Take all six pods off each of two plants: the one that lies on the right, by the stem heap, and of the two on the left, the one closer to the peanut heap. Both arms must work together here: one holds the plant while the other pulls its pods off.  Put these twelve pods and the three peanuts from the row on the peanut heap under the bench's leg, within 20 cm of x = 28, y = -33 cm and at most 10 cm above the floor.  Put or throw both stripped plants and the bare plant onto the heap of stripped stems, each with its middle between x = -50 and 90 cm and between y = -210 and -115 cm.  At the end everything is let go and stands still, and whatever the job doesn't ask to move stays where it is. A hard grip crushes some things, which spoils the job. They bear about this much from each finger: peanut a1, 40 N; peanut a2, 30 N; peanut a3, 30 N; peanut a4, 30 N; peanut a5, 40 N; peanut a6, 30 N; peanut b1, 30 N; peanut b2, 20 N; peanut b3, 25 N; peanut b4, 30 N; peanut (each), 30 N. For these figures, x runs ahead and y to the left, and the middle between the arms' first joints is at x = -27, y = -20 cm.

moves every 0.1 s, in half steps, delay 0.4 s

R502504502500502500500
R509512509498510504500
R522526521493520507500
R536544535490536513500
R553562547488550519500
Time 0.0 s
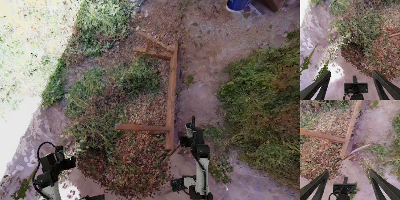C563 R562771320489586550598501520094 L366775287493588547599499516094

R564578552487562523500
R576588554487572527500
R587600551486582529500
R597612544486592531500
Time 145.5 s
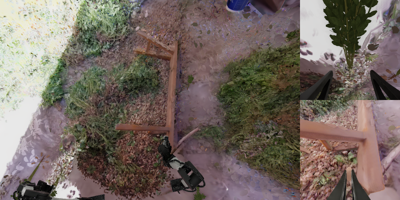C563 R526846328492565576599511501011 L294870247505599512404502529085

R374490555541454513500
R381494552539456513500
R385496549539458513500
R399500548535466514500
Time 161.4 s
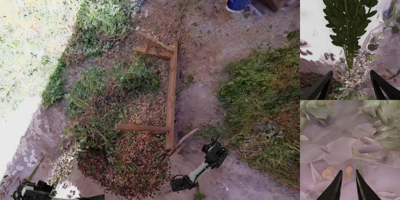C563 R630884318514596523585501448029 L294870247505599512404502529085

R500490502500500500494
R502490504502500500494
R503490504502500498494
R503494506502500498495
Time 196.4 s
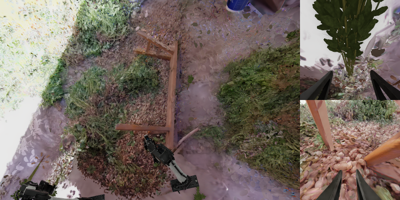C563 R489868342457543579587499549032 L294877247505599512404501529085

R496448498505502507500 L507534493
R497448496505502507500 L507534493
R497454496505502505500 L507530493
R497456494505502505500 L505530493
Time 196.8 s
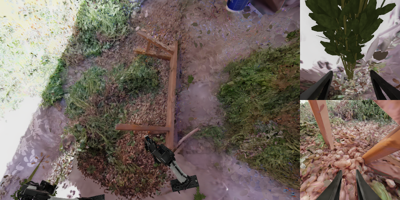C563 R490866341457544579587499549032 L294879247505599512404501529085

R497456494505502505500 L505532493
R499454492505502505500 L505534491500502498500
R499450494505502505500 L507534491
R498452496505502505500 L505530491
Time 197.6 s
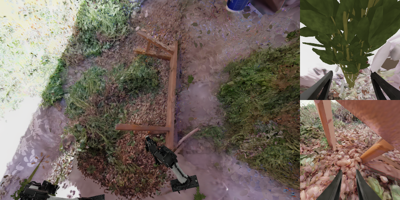C563 R492861338456543579587499549032 L295885247506599512404502529085

R500500500500500500500 L500500500
R500500500
R502504500 L500500500
R502504500 L500498498
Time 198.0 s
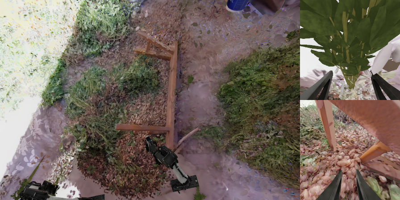C563 R492860338456543579587499549032 L295885247506599512404502529085

R502504500 L502496498
R502504500
R502504500 L502496498500500500460
R502504500 L500496498500500500460
R502504500 L502496498500500500460
R502504500 L502498498500500500460
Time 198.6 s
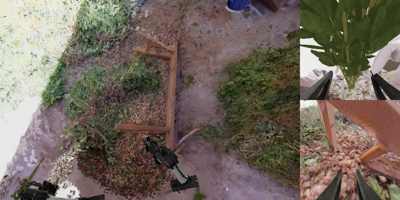C563 R491859338456543579587499549032 L295885247506599512404502529085

R500504500 L500496500500500500464
R500504498 L500496500500500500469
R500504498 L500498500500500500469
R500504500 L500498500500500500469
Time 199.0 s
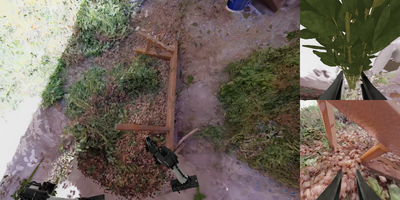C563 R491859338456543579587499549032 L295885247506599512404502529037

L500470500
L500444500
L518420504498506502490
L531402508498512504490
L523420509498510504490
L535434512494516503490
L550448516492522503490
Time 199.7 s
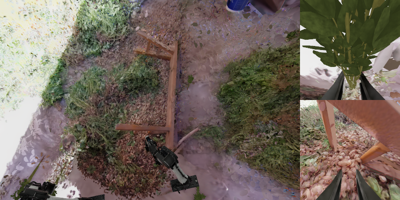C563 R491859338456543579587499549032 L296883246507599512405503529032

L574450517490528503490
L572444517489528505490
L565448516491530507490
L563454516493528507490
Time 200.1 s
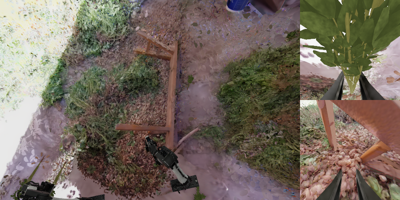C563 R492860338456544579587499549032 L300872247506599512406501533032

L569462512493530505490
L573464513493530505490
L573464515495530505490
L571464517495528507490
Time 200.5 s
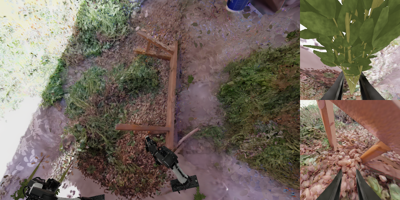C563 R492860338456543579587499549032 L314866251508599510411503545032

L571464515495528505490
L573466515495528505490
L573468513496528503490
L575468513496528503490
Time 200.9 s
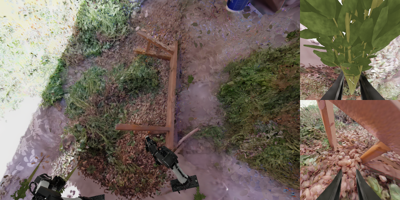C563 R491859338456543579587499549032 L326862254509599509417503556032

L575468513496526503490
L577470513496526503490
R492484479495496493500 L577472513496524502490
R487468458490492487500 L577476511496522502490
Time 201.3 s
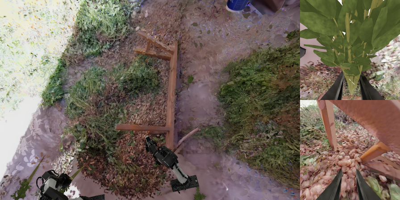C563 R491859338456543579587499549032 L339857257509599508427501568032

R483452440483490478500 L579484512496520500490
R479438427481488476500 L581492512498520498490
R489448424480490469500 L581500512499520494490
R504472420474492463500 L583504516501520492490
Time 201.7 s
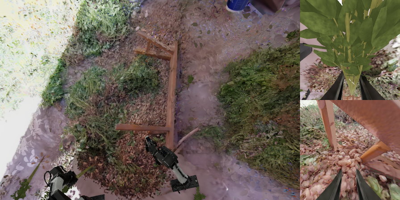C563 R491860337456545578587498550032 L353853261509599507441500581032

R514488419471494458500 L584506520503520490490
R511482423473496460500 L584506524505520491490
R505470426474496463500 L581506532507518491490
R505466424476496463500 L578506538511518491490
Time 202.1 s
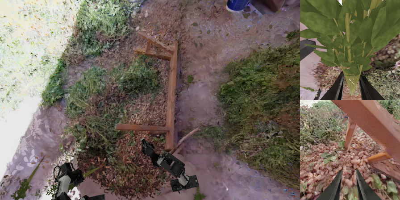C563 R484848328451549572582497558032 L365852263511599505453501588032

R509468423476496463500 L580508540511518489490
R514470421475496461500 L582512538509518489490
R518472420475496459500 L584516536508516487490
R518468418477496459500 L586522535506516487490
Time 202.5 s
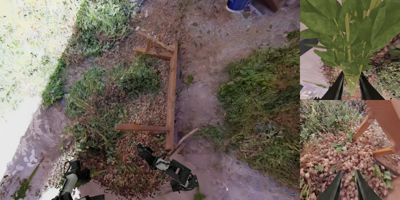C563 R480844315455566560575491566032 L381854265518598500469505595032

R518468416477494459500 L586524537506510483490
R521470414477494459500 L586526537506508483490
R523474414477494459500 L588526541506504481490
R525486410475492457500 L590526541507504479490
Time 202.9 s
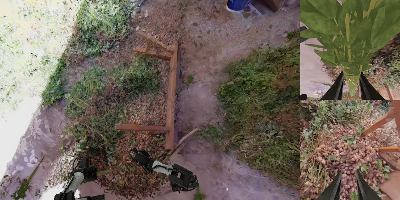C563 R476839303462578549568488572032 L394855268522598501483503599032

R527500407472492452500 L591524545509504477490
R531508411472492452500 L589520549509502479490
R536508432477496459500 L571510549510500481490
R539506440480498463500 L557502547510498485490
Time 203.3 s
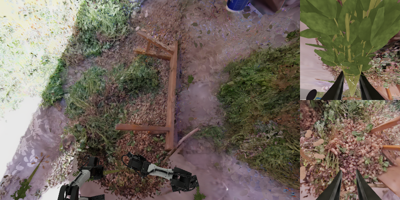C563 R472833293468585541562486577032 L405859270527596498492504600032

R539502446482498466500 L543498544510498487490
R533500448484498468500 L540500535507498489490
R530500451486498470500 L537502531505500489490
R535500462487498472500 L531500528503500490490
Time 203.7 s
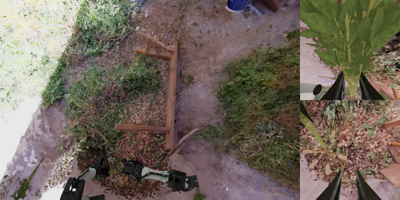C563 R468832281479593529554486583032 L417864272535594497497505600032

R536500468489500474500 L525498527503500490490
R536498470491500477500 L523496525505498493490
R532496470491500477500 L523496523505500493490
R530496469490500479500 L521496523505500493490
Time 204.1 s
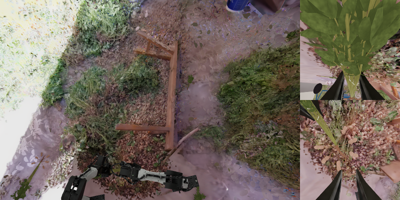C563 R467832275485596523550487586032 L420865274537593498497503600032

R530496469491500477500 L521496523505500493490
R535498476492500479500 L520496521505500493490
R536498482494502481500 L516496516505502493490
R538498486496502481500 L515496512505502493490
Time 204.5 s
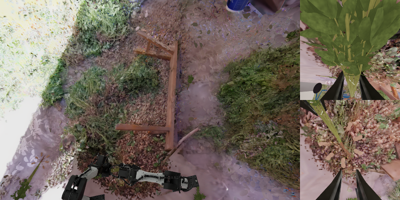C563 R466832271489597520548488587032 L420865274537593498496503600032

R538496488496502483500 L511496509505502495490
R536496488496502483500 L511494507505502495490
R535496490498502484500 L509494507503504494490
R531496490498502486500 L505496505
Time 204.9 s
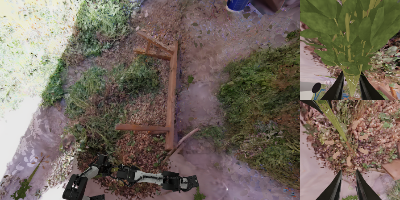C563 R466833270491598518546488588032 L421865276537593499495504600032

R525496493497502488500 L503498504
R521498496499502492500
R514500500499502494500
R508500501
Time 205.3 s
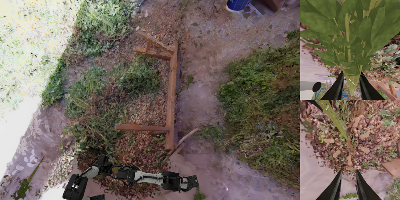C563 R467833269493598517546488588032 L422865276539592499495503600032

R504500500
hold
L496500502
L496500502
